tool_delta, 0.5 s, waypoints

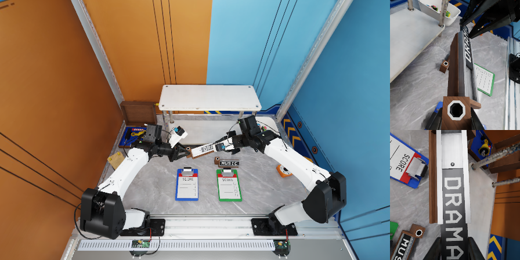R 125 641 459, -69 66 31, -25 -62 75, 30. L -32 646 421, 85 49 21, 38 -28 -88, 27. Camera 863, 1 76 65, 100 -1 0

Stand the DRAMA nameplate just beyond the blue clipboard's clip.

R501502500500499499522 L500500501501500501473
